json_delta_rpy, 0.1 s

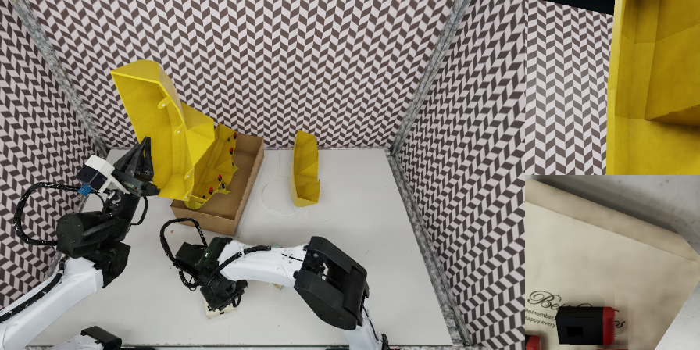R 146 38 51, 0 1 -100, 61 -79 -1, 28. L 298 166 469, 66 -38 65, -44 -89 -8, 3. Camera -117 -60 870, 64 1 -77, 0 -100 0

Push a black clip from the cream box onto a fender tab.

{"right": {"grip": 0.29}, "left": {"grip": 0.00}}
